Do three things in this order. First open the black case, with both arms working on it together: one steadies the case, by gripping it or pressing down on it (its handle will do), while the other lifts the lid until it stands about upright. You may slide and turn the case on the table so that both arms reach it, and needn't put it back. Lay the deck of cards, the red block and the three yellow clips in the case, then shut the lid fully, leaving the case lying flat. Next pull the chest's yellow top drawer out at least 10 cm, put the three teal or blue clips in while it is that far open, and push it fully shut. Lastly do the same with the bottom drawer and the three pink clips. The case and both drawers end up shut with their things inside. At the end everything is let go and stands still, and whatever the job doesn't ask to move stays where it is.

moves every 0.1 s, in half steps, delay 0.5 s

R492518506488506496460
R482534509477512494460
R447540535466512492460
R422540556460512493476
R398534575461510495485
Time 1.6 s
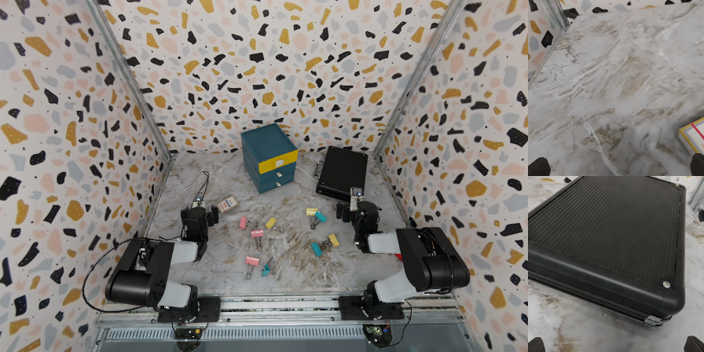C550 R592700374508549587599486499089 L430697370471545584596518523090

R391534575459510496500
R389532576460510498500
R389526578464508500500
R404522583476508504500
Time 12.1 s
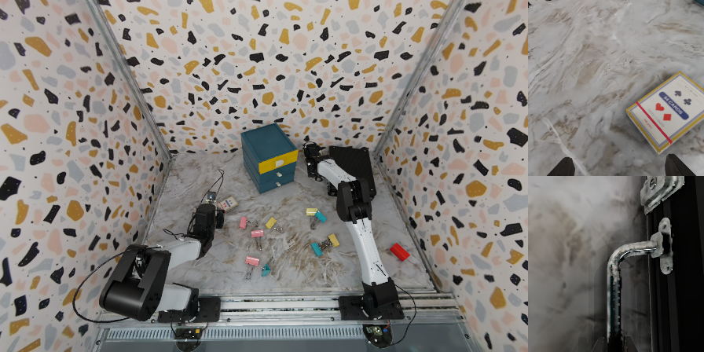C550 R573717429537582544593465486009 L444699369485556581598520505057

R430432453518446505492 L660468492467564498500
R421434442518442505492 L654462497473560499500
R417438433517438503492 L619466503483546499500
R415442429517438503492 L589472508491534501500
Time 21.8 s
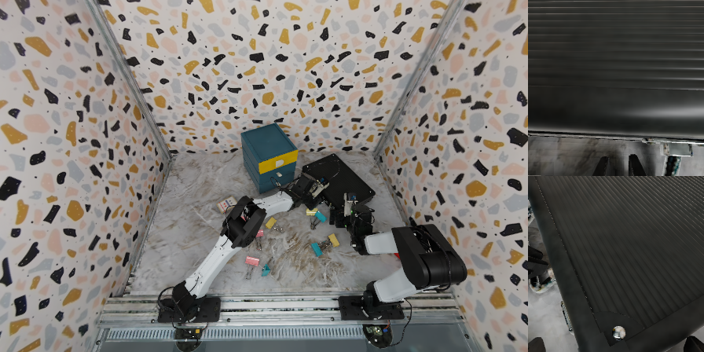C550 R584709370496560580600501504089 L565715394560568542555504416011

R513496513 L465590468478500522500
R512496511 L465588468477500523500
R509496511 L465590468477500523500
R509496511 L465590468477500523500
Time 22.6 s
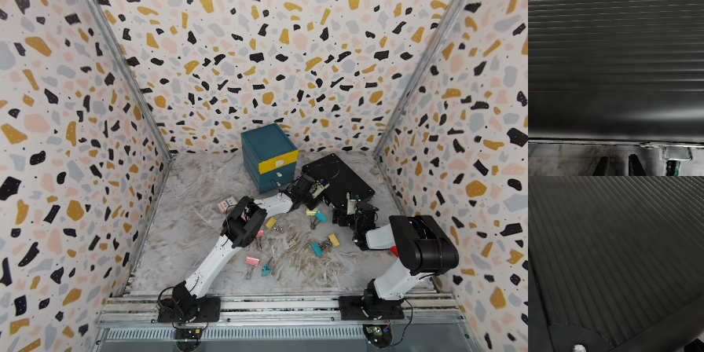C550 R587712373494561579600503505090 L566715394562565544554506416011

R516496506496502498500 L466586470478500522500
R521494503490500499500 L466586470478500522500
R529480507490500499500 L466586470478500522500
R535464510493502497500 L466584470478500522500
R537450512499504496500 L466584470478500522500
R539438515506508494500 L466586470477500523500
R541430518508510494500 L466584470477500523500
R543426522508512494500 L466584470477500523500
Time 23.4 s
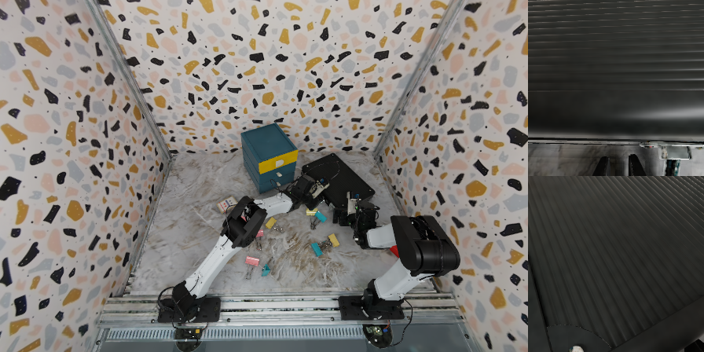C550 R588712373492564577600505507090 L566715394562565544554506416011

R547420524510514493500 L466584470477500523500
R548416526513514494500 L464584471477500523500
R550412529514516493500 L464584471477500523500
R553410530516516492500 L464586471477500523500
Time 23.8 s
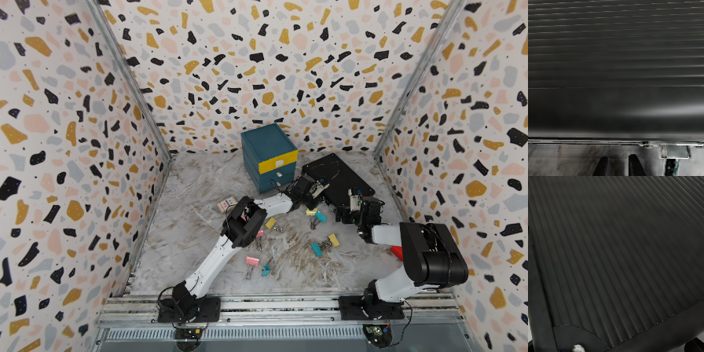C550 R588708373488568573599506511090 L566715394562565544554506416011

R554406531516516492500 L464586471477498523500
R554404531519516492500 L464586471478498524500
R554404531519518492500 L464586471478498524500
R544426516510514493500 L464586471477500523500
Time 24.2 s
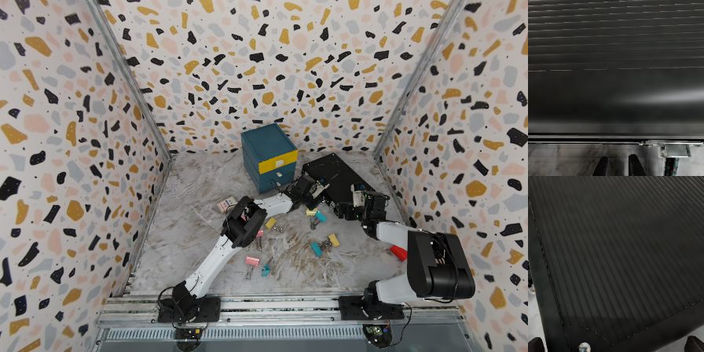C550 R589702373486569571599507512090 L566715394562564544553506416011

R527454501499508496500 L464586471477500523500
R527464497495508496500 L464586471477500523500
R512470482498510494500 L464586471477498523500
R493474468503512493500 L464586471478498524500
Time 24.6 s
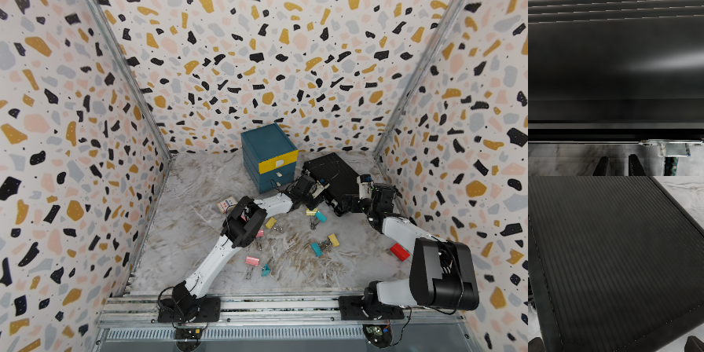C550 R592693376488567573599506511090 L566715394563564544553506416011

R472490447503512493500 L464586471478498524500
R456512433499512496500 L464586471477500523500
R457526435504516499500 L464584471477500523500
R465526444513522501500 L464584471477500523500
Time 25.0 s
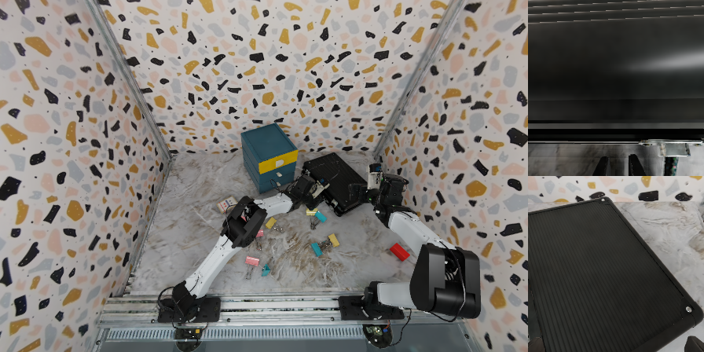C550 R598680381493560580600503506090 L566715394563564544553506416011

R488540464522532504500 L464584471477498523500
R509548482530540506500 L464586471478498524500
R524566489529542507500 L464586471478498524500
R526574488524542508500 L464584471477500523500
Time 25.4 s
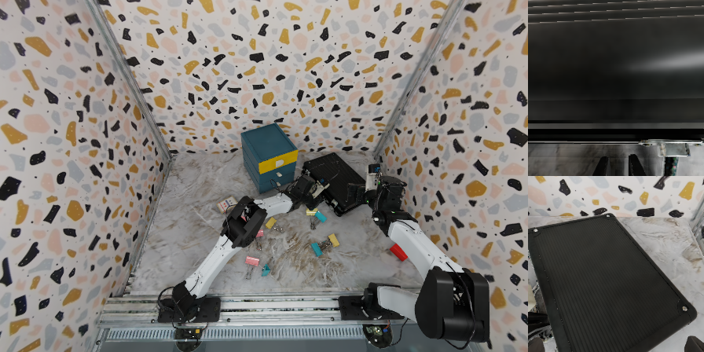C550 R593672376497555584600499504090 L566715394563564544553506416011

R522570486522538507500 L464584471477500523500
R521562484522534507500 L464586471477500523500
R516578473505526504500 L464586471477498523500
R512598461491518501500 L464586471478498524500
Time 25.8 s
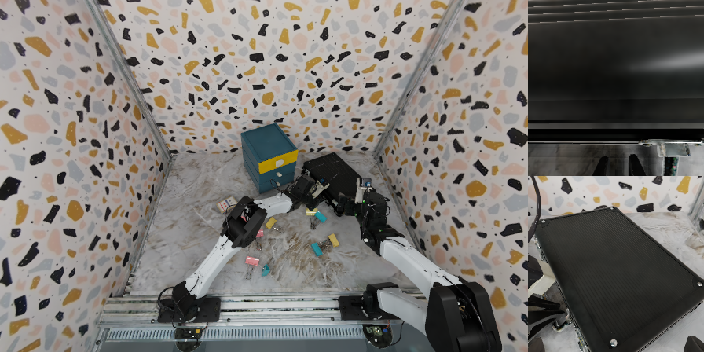C550 R586681369504548587600500495090 L566715394563564544553506416011

R510566467491514501500 L464586471478498524500
R513534477497510499500 L464586471477500523500
R514502488504510499500 L464586471477500523500
R512500489504508499500 L464586471477500523500
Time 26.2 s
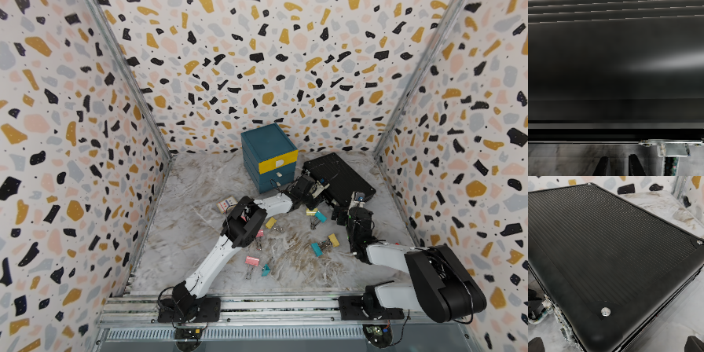C550 R587697366516546587598501482090 L566715394563564544553506416011

R513508484499508498500 L464584471477498523500
R512514482496506498500 L464586471478498524500
R511514483496504498500 L464586471479498523500
R508510490 L464584471477500523500
